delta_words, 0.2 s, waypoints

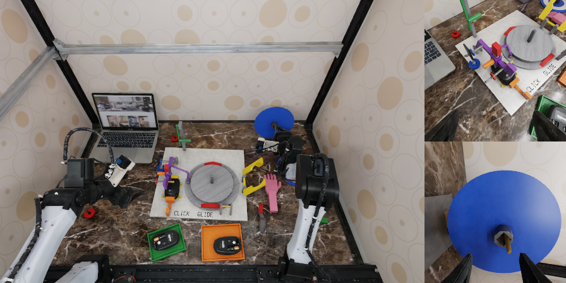R 298 758 689, -6 16 99, 0 -99 16, 56. L -277 689 390, 51 67 54, 73 0 -68, 90. Camera 879, 0 76 65, 100 0 0

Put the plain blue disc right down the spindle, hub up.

R up 8 away 4 tipaway 2 cw 1 close 1 L tipaway 0
